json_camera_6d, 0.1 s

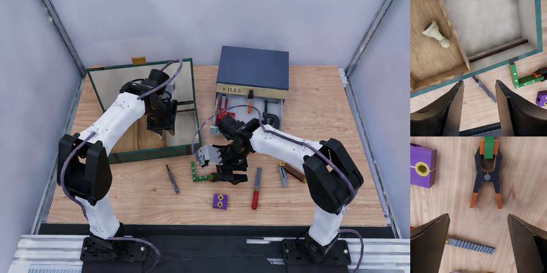R 89 119 998, -33 55 77, -14 -83 54, 71. L -127 -21 995, 20 21 96, 98 5 -21, 38. Camera 974, -1 -52 -85
{"right": {"position": [0.089, 0.119, 0.998], "rotation": [-0.933, -0.073, -0.353, -0.139, -0.831, 0.538], "gripper": 0.071}, "left": {"position": [-0.127, -0.021, 0.995], "rotation": [0.095, -0.975, 0.199, 0.976, 0.051, -0.212], "gripper": 0.038}}

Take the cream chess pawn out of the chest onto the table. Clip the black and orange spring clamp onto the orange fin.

{"right": {"position": [0.081, 0.119, 1.009], "rotation": [-0.928, -0.074, -0.364, -0.137, -0.843, 0.521], "gripper": 0.071}, "left": {"position": [-0.165, -0.058, 1.020], "rotation": [-0.305, -0.942, 0.141, 0.951, -0.310, -0.014], "gripper": 0.039}}
